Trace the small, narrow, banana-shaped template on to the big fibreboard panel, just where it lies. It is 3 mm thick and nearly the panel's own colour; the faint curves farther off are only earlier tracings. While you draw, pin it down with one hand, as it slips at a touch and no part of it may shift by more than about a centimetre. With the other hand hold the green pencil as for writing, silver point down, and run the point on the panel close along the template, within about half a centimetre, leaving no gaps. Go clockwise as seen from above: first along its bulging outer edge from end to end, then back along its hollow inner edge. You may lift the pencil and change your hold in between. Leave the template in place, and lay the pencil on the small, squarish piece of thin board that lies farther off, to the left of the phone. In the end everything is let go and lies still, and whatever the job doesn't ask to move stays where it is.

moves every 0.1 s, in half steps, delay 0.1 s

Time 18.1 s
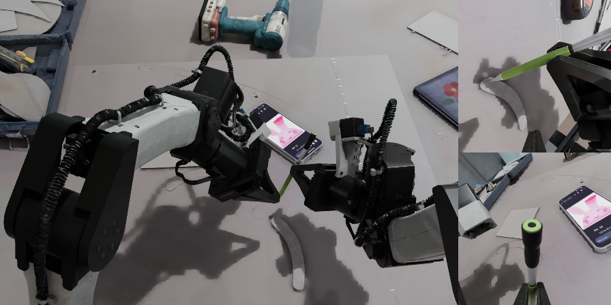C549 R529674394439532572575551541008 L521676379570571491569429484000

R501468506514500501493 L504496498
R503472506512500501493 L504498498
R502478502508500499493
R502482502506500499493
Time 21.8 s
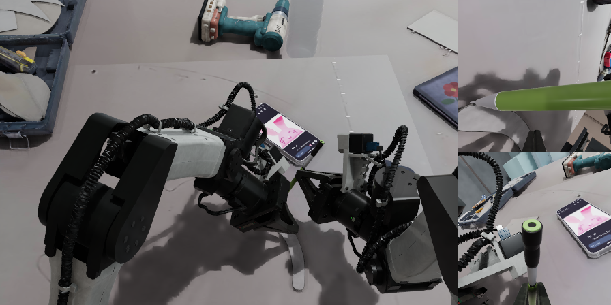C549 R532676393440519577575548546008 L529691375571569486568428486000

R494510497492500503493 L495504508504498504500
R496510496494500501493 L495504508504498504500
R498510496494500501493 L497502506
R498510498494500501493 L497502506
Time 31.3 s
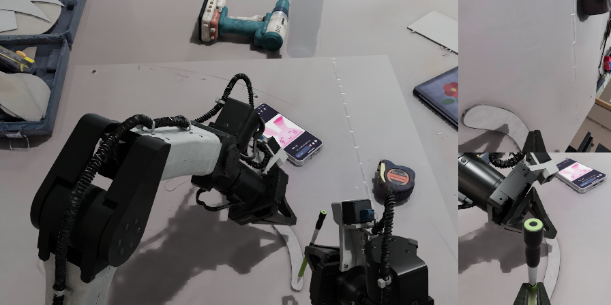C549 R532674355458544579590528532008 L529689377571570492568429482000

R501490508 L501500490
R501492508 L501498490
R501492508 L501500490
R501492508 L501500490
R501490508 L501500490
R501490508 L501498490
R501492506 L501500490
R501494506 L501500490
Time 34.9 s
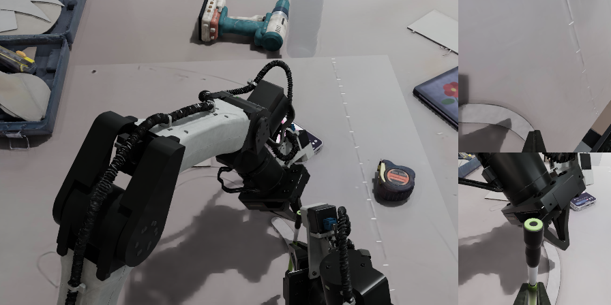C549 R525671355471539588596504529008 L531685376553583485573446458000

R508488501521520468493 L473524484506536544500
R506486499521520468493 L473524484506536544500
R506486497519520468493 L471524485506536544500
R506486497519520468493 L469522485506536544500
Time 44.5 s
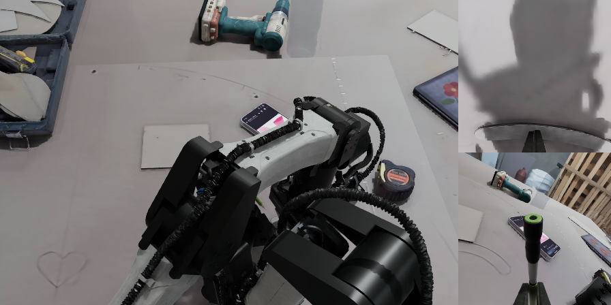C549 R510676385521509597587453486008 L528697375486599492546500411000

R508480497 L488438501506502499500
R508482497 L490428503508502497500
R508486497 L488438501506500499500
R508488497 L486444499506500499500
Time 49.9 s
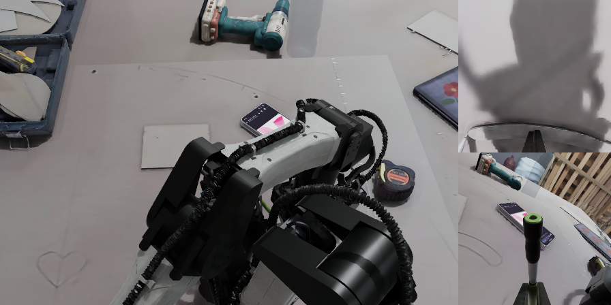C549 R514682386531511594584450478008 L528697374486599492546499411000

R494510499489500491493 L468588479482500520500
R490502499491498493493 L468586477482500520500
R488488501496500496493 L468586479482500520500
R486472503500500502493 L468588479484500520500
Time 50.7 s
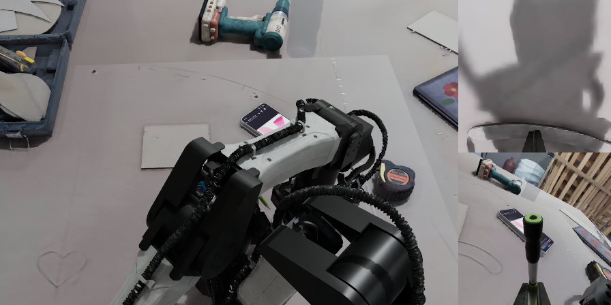C549 R512677387531510595584451478008 L528697374486599492546499411000

R498490502 L486472503504500502500
R498490502498500500493 L490454505506500499500
R498492502 L493440509508500497500
R498492502 L495430510510500495500
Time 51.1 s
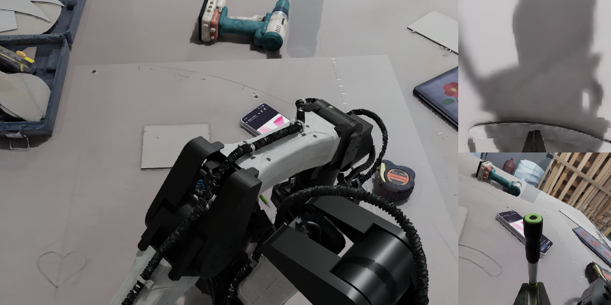C549 R512676387531510595585452477008 L528696374487599493545500411000

R498494502 L493434509508500495500
R498494502 L493436509508500497500
R498494502 L493440507508500497500
R498496502 L491442507508500497500
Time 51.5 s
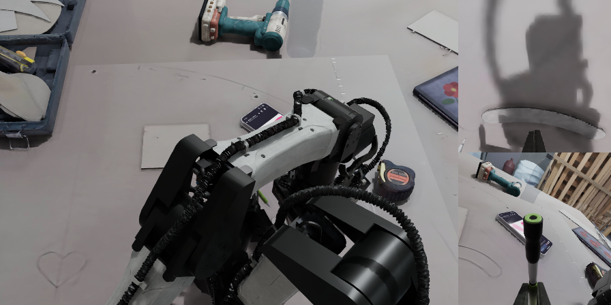C549 R512676387531510595585452477008 L529691375490599496546501411000

R498496502 L488448505506500499500
R498492502500500502493 L492458501
R498488502 L496468496502500500500
R496486502503500506493 L499474492
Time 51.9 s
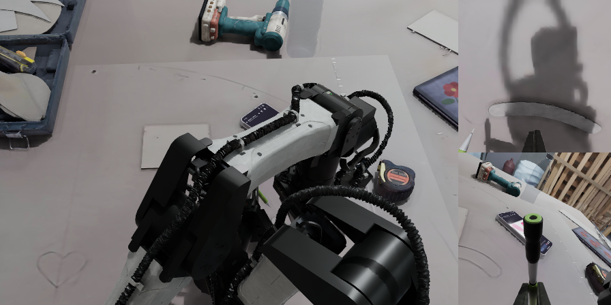C549 R512676387531510595585452477008 L530689375492600498546502411000

R496484502505500506493 L499476492500500498500
R496484502505500506493 L499476494
R496484502505500506493 L497476494
R496486502 L497476494
R496488502 L497476494
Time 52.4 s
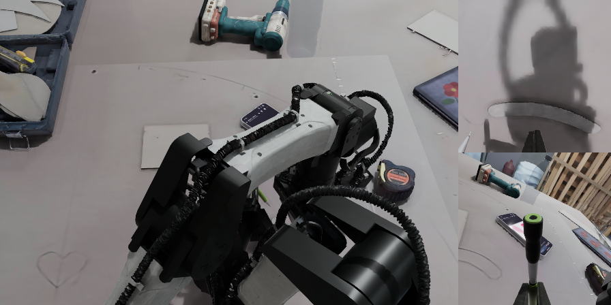C549 R512675387531509595585453477008 L530689375492600498546502411000

R496488502 L497476494
R496490502 L497476494
R498490502 L497478494
R498490502 L495484494
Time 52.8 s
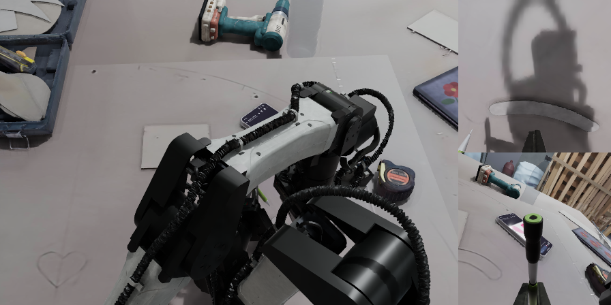C549 R512675387531509595585453477008 L530687375493600499546502411000

R498490502 L495492494
R498490502 L493498493
R496490502 L493498493
R498490502 L493500493
R498490502 L493500493
R498490502 L493500493
R498490502 L493500493
R498490502 L493500493
R498492502 L493500493
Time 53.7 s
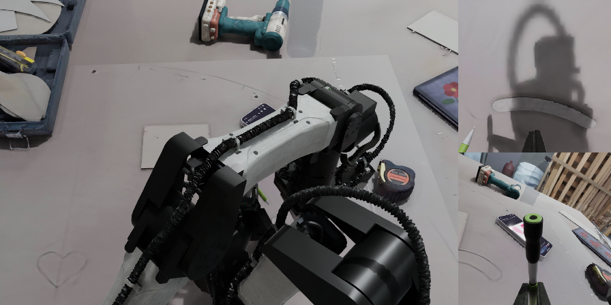C549 R512675387531509595586454477008 L530686375494600500546502411000

R498496502 L493500493
L493500493
L493500493
L493500493
L498488496502500502500
L500476500506500499500
R505504506495496494493 L500446504514500495500
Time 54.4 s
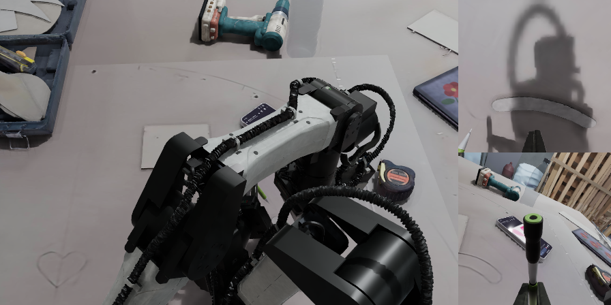C549 R511674387531508595586455476008 L530685375494600500545502411000

R509508511493492487493 L497422508521500492500
R509508511493490487493 L493434509520500494500
R503512512488484479493 L493432507520500494500
R501516512484480473493 L493436509520500494500
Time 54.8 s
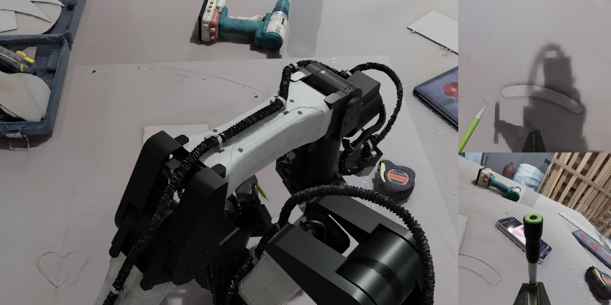C549 R511673388530508595585453477008 L531674375502600507545505411000

R497518510481476468493 L491434509520500494500
R493518511479474464493 L481424512521496490500
R489520513479470462493 L471418517521494488500
R485518515478470460493 L464418519521490488500
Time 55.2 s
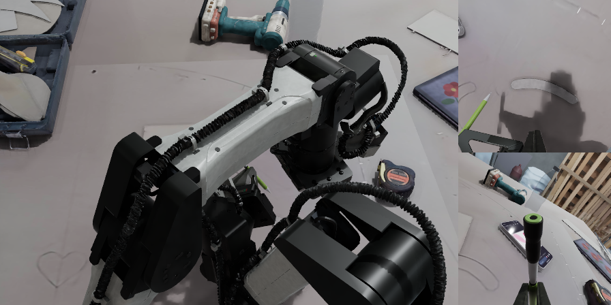C549 R511671391523509597583446485008 L531662374508599514545509411000

R489520511483474467493 L470444523517492492500
R485520513483474469493 L467450517513492493500
R480518518485472469493 L467450509511492491500
R476514524485470467493 L468438501511492487500
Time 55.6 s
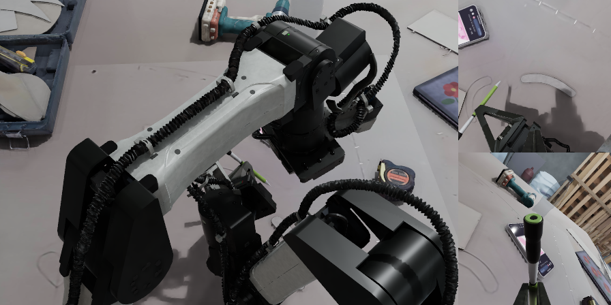C549 R509671393515512598576436496008 L528649373515596521548512413000

R472526529485470465493 L456428502513490485500
R469540531483468463493 L448426505515486485500
R470552527481470466493 L448442505511486487500
R472564525477468462493 L441458511509480487500
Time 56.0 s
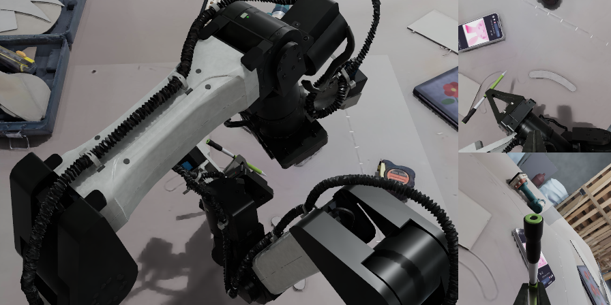C549 R506671397506515599568427507008 L521636372522593530552514416000

R472574523474466458493 L433470516507474487500
R476576520474468460493 L434478520505472490500
R476576520476468460493 L432480524505470488500
R476578518476468460493 L430484524505470488500
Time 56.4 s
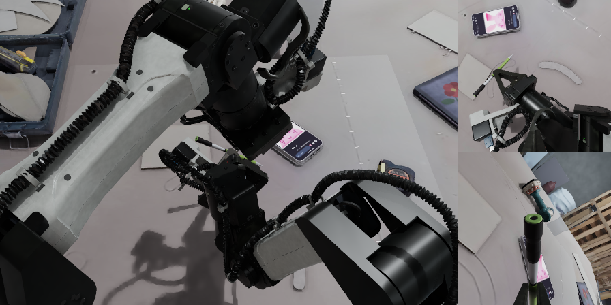C549 R503672401497520598557420518008 L509630371523591534562514422000

R474576518477468462493 L420492523503468490500
R481572512479474468493 L446494525503476492500
R481570512479474470493 L447494519501476492500
R481572512479474468493 L441500513497474492500
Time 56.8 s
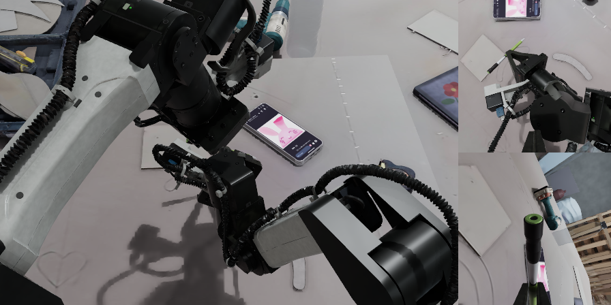C549 R500673404489525596545415527008 L497628371521590538572512432000

R479572516479472468493 L420504507495470494500
R485570513479474472493 L432502506496474496500
R485574511479474470493 L432498506497474494500
R483576512477472468493 L428498508497474494500
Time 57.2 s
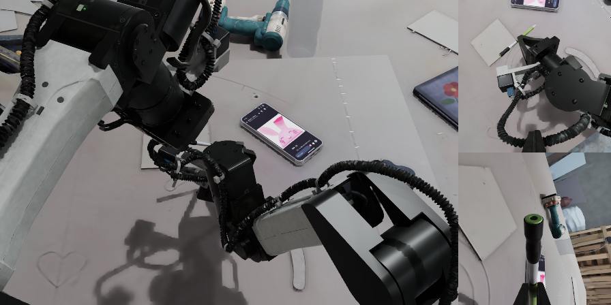C549 R497674407484530594534412534008 L486626370518590539581509442000

R479576516477470466493 L415500512497468492500
R485574509479474472493 L439500511497478494500
R483578510477472468493 L441500509499480494500
R479584514475466462493 L435498512499482494500
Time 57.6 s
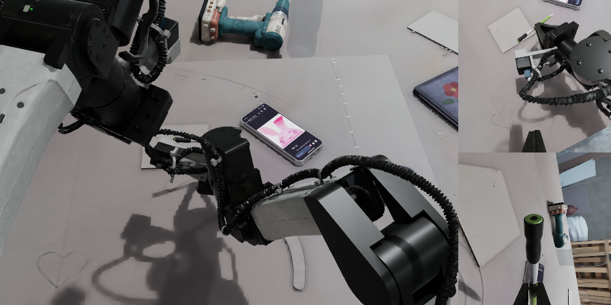C549 R495674410479536591522411540008 L474625370515590541589506454000

R481582512477470466493 L443500513500484496500
R481584512475468464493 L457494514502488498500
R481590510472464460493 L475490514504494498500
R475592516470458456493 L483492516
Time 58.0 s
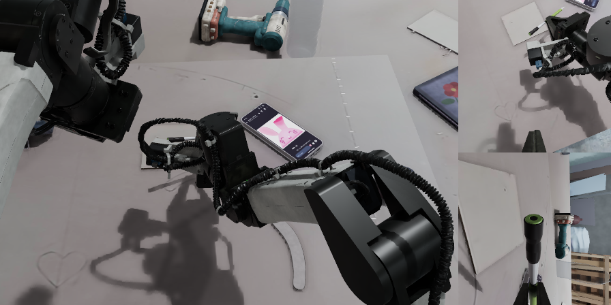C549 R491676414474543587507411546008 L466624370513590542593503464000

R475594516468456455493 L487490515
R479598514468456453493 L493490517
R479604508466454451493 L495490516506502499500
R480614504464454451493 L495490516506502501500
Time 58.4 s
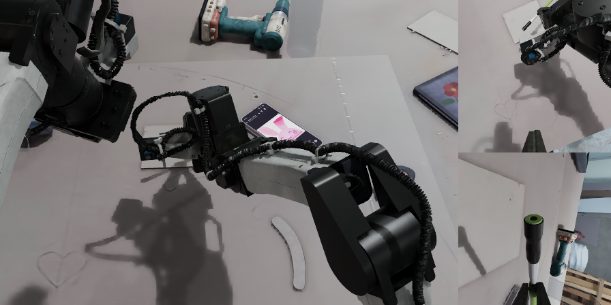C549 R486676421469552580485415550008 L464624370513590541594502465000

R482622500462456451493 L495490516506502501500
R488640497464462457493 L494490519506500501500
R491656493465466463493 L494490519506500501500
R500646482467474471493 L496490518506500501500
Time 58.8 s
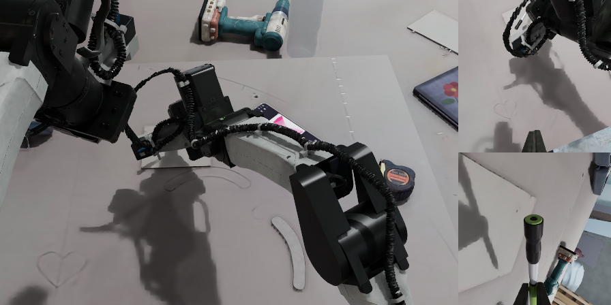C549 R481679427467562571463422551008 L464624369513590541594502465000

R504642482472480476493 L494490519506500501500
R502630482474482482493 L494490521508500501500
R501620486481486488493 L496488520508500501500
R504624482483488491493 L496488520508500501500
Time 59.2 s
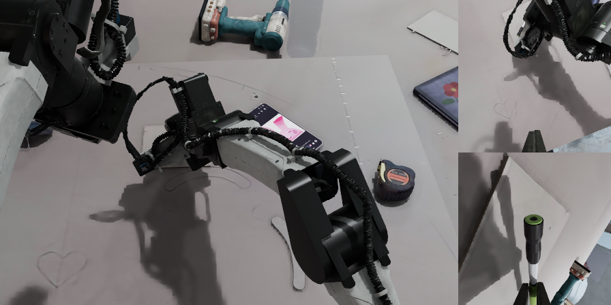C549 R479690427469569565453429553008 L464625369513590541594502465000

R508614477483490491493 L494490521508500501500
R508604479483490493493 L494490521508500501500
R499568484490490497493 L494490521508500501500
R491536489496492498493 L496490520508500501500
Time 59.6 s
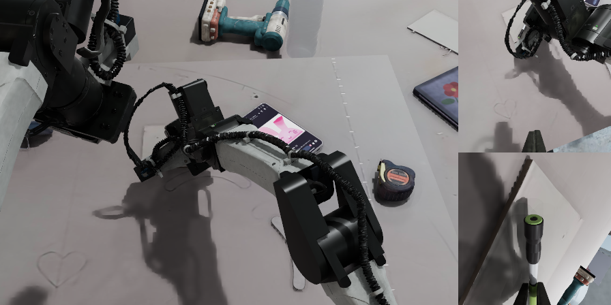C549 R480693427469571564451431553008 L464624369513590541594502465000

R481508494502492500493 L496490520506500501500
R484500495502494502493 L496490520506500501500
R488500499502494502514 L496490520506500501500
R488500499502494502506 L496492520506500501500
R491502493 L496492518506500501500
R494506482498494498500 L496494518
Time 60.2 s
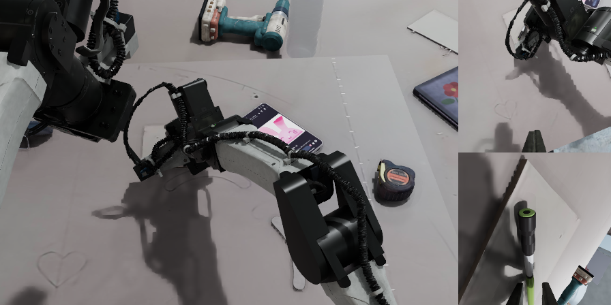C549 R479693428469570564452430553015 L464624369514590542593502465000

R500492474 L496496518
R505478465 L496496518
R514458451496496498500 L496496518
R519444442496496498500 L496496518
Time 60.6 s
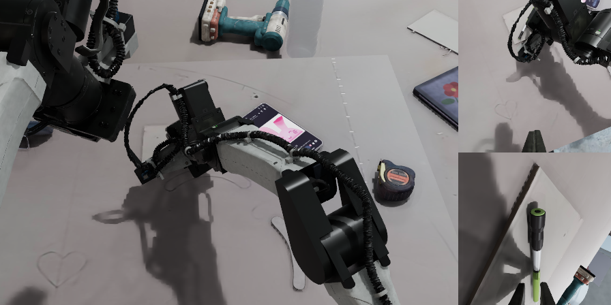C549 R480692424469571563451431553014 L464624369513590542593502464000

R514456453 L496496518
R516460450494496499500 L498496518
R517476448492496497500 L499498516
R519496448487498493500 L499502514
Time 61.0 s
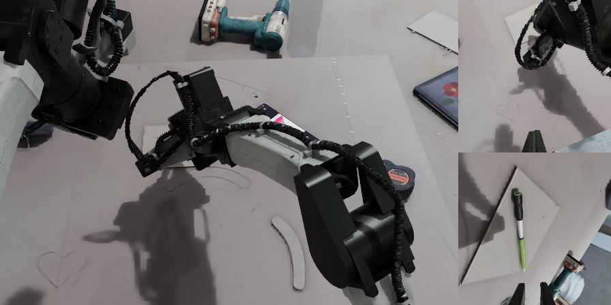C549 R483680419468569564452429552014 L464623370513589543593503465000

R516500454487498493500 L499504512
R513504461490498495500 L499506512
R509508469492498497500 L503508512
R504508480494498499500 L507510509498500500500
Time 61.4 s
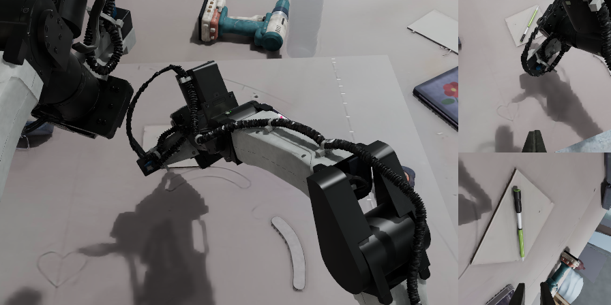C549 R484674416468569564451430552014 L464622370513589543593503464000

R499504488 L509512509
R497504492496498500500 L509514507
R495498494498498500500 L509514507496500498500
R494494497500498502500 L511516507
R492488501 L512518505
R490484503504498504500 L514518505
R490484503 L512520505
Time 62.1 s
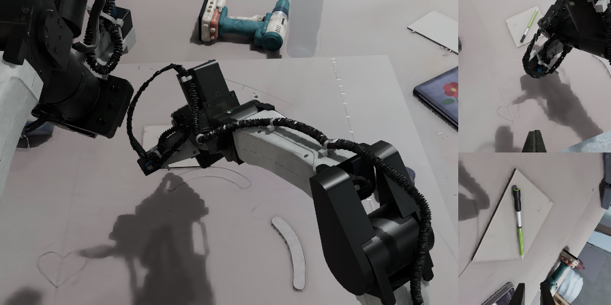C549 R484673415467569565452429551014 L464622370513589544593503464000

R492492499 L510520505494500499500
R492492499 L508520505494500499500
R492492499 L508520503494500499500
R492494499 L508520503494500499500
R494494501 L508520503494500499500
R494494501 L508520503494500499500
R494494501 L508520503494500499500
R494492501 L508520503494500499500
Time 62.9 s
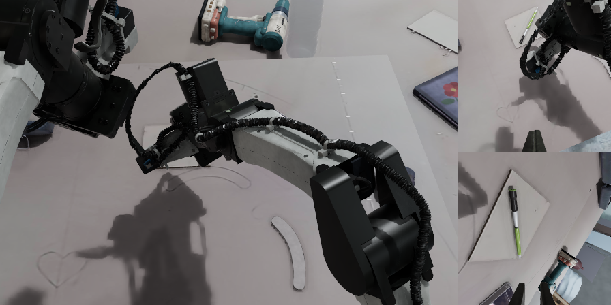C549 R484672415467569565452429551014 L464622370514589544593503464000

R494492501 L508516503
R496494500 L506510503
R496494500 L504502502
R496494500
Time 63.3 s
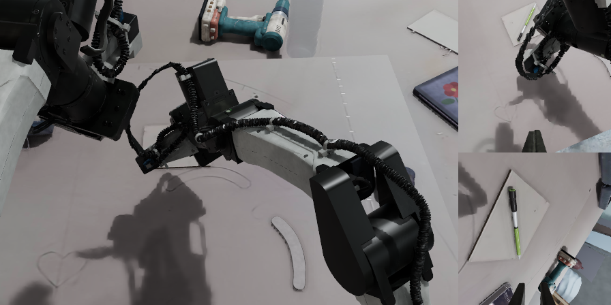C549 R484672415467568565452429551014 L465625371514590542593503464000

R496494500
R496494500
R496494500
R496494500
R496494500
R496494500
R496496500
R498496500
R498496500
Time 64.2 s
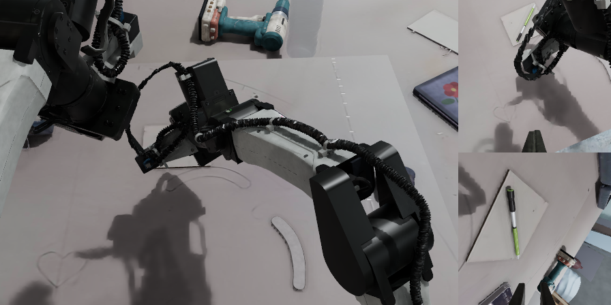C549 R483672416467568565452428550014 L465625371514590542593502464000

hold
hold
hold
hold
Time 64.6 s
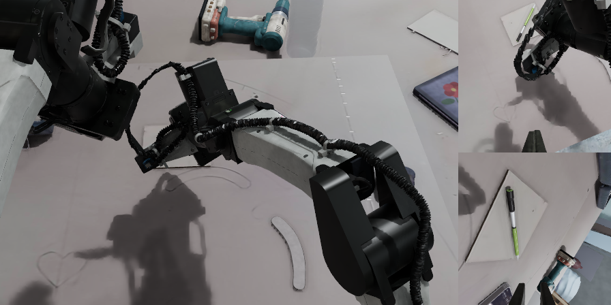C549 R483672416467568565452428550014 L465625371514590542593502464000

hold
hold
hold
hold
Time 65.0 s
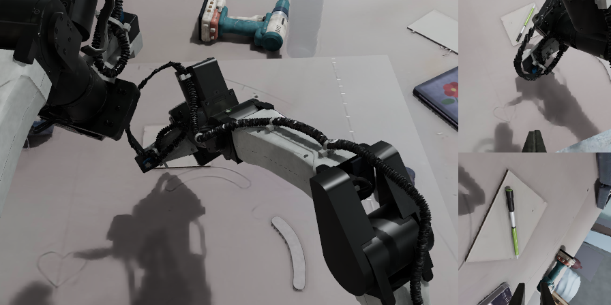C549 R483672416467568566452428550014 L465625371514590542593502464000

hold
hold
hold
hold
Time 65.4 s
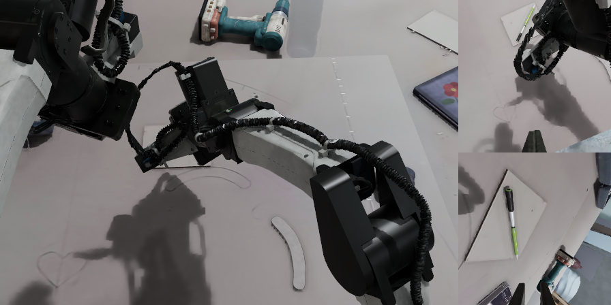C549 R483672416466568566452428550014 L465625371514590542593502464000

done
